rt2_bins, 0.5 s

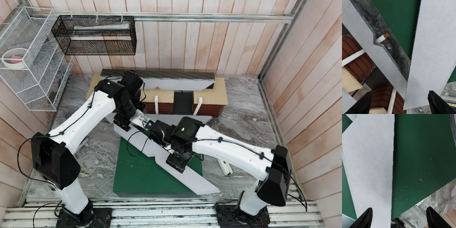R 174 -73 180, 19 -9 -98, 80 -56 21, 74. L 333 119 188, 20 -11 -97, -79 56 -23, 73. Camera -123 -11 898, 56 -2 -83, -2 -100 1

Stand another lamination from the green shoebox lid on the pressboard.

0 114 128 122 139 143 121 49 120 125 122 139 143 123 50
